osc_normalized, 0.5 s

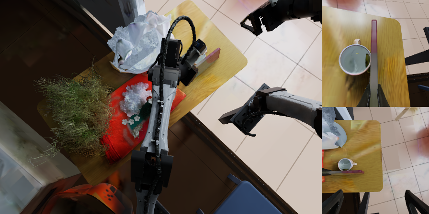R 235 -417 254, 50 -8 -86, -15 -99 0, 93. L 277 -235 81, -21 -67 -71, -98 9 20, 10. Camera 180 40 795, 11 -12 -99, -71 -70 0

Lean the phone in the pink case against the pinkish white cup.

[0.000, 0.000, 0.000, 0.000, 0.000, 0.000, -1.00, 0.000, 0.000, 0.000, 0.000, 0.000, 0.000, 1.00]
